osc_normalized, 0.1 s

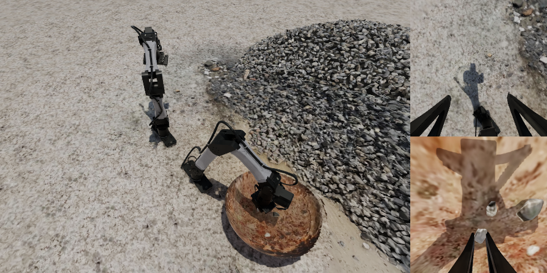R 139 -504 23, -1 1 -100, -1 -100 -1, 17. L 137 429 315, 29 38 -88, 78 -62 0, 92. Camera -350 -758 1087, 38 54 -75, 82 -57 0

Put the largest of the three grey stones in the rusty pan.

[0.002, 0.001, 0.001, 0.000, 0.000, 0.000, 0.72, 0.000, 0.000, 0.000, 0.000, 0.000, 0.000, -1.00]
